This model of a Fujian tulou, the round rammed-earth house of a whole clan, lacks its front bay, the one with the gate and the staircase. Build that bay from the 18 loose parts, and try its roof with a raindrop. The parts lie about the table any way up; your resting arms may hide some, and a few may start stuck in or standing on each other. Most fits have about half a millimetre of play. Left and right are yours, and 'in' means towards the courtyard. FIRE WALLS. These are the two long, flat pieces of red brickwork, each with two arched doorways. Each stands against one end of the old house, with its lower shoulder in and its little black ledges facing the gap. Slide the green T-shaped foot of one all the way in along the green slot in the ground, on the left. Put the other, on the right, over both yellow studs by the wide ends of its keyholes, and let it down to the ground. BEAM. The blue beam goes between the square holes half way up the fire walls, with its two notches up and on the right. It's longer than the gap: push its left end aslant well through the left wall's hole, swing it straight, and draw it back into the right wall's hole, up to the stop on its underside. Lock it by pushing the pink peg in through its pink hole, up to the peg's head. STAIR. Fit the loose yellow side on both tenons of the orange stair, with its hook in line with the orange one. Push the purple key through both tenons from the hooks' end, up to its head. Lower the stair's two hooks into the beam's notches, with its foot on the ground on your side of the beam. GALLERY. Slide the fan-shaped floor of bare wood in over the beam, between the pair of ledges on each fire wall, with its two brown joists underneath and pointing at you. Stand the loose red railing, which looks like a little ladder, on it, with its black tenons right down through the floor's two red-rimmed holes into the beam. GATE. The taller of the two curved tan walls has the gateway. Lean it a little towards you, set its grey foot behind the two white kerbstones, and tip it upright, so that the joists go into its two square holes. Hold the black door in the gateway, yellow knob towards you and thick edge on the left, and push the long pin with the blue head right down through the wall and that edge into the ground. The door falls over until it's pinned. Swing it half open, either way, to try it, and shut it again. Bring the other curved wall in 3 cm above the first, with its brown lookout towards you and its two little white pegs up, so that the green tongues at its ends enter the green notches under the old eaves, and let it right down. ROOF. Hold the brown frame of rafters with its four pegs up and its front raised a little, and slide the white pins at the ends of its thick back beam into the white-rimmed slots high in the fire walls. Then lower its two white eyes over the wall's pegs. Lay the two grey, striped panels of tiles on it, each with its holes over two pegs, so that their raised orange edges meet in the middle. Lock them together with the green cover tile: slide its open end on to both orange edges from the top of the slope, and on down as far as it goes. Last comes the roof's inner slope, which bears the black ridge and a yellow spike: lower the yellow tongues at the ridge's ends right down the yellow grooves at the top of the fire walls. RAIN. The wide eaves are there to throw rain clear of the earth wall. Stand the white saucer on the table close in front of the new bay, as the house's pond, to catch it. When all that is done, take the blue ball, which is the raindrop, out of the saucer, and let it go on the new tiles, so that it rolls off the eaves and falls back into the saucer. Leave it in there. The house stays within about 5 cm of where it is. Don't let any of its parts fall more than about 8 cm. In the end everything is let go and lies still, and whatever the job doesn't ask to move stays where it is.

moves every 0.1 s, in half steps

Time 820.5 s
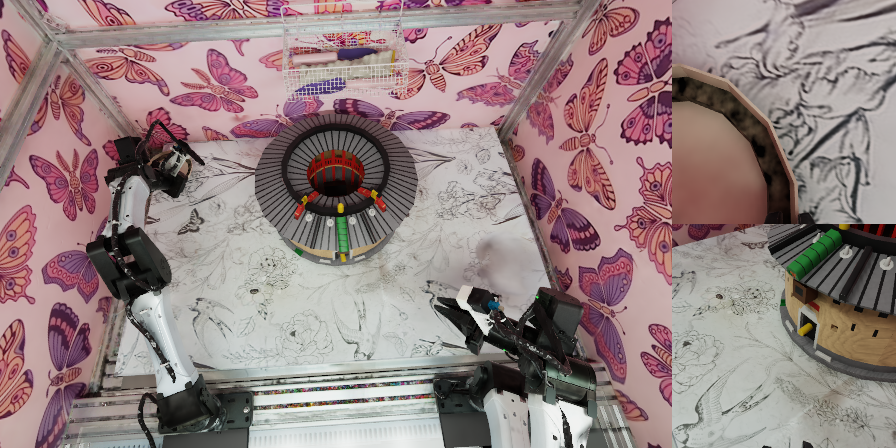C563 R546666291422536551554499584012 L383711394513582556585520452007

L499478502
L499478502
L499478504
L499480504
L499484504
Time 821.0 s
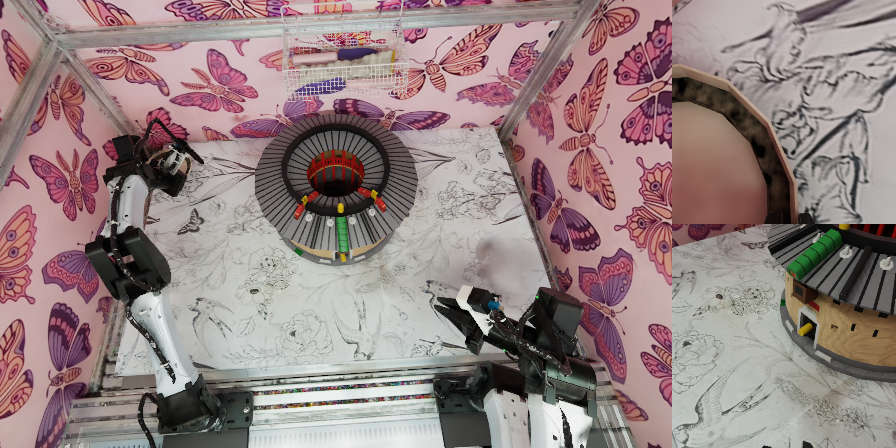C563 R546666291422536551554499584012 L383709395513581557585521452007

L499494502
hold
L500504500
L500504500
L500504500
L502504501
L502504501
L500504500
hold
L500504500
L502504501
L499484487502502501494
L494466470
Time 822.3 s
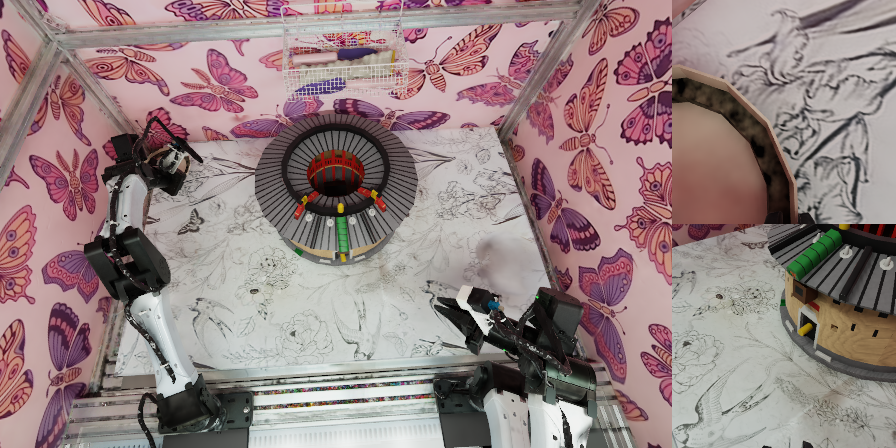C563 R546666291422536551554499584012 L384708394513581557585521452007

L500456460502506501494
L502448460506508502494
L510462463506510502494
L520484463504512501494
L529500462502514501494
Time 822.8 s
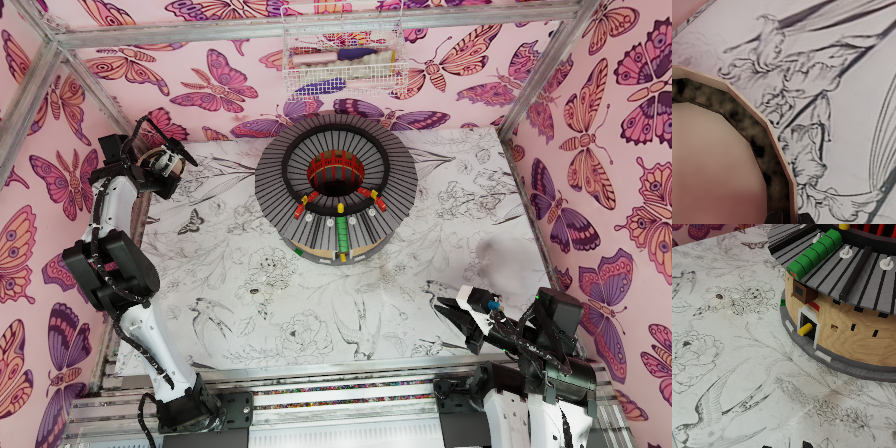C563 R546666291422536551554499584012 L386699386514581558583522449007

L534508461502516501494
L538506461502516501494
L540502462504518500494
L543500460504518500494
L548500458504520500494
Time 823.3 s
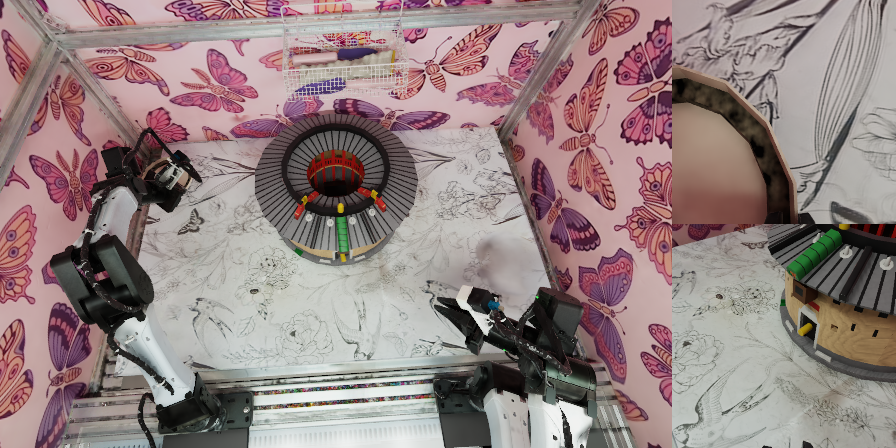C563 R546666291422536551554499584012 L391700377518581556579522443007

L554504454504522500494
L559506452504522500494
L560508448504524500494
L561508446503524499494
L562508444503524499494
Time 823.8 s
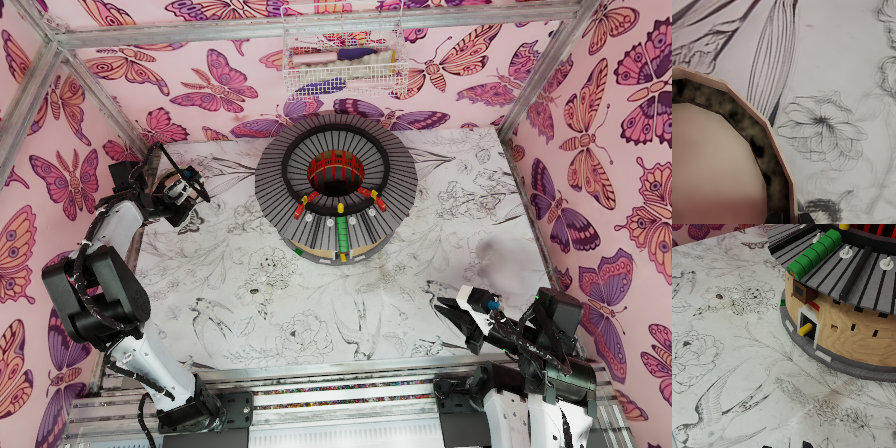C563 R546666291422536551554499584012 L400700367524580554572522434007

L563510440503524499494
L566512439503524499494
L566512439501526498494
L566512439501526498494
L564514437501526498494
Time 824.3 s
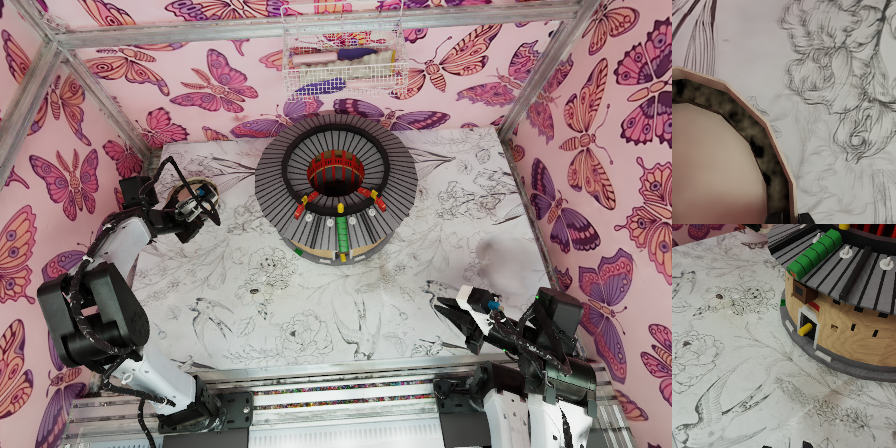C563 R546666291422536551554499584012 L411700356531580551563523426007

L566516433501524498494
L566516433499524497494
L565516435499524497494
L563516434499524497494
L565518430499524497494
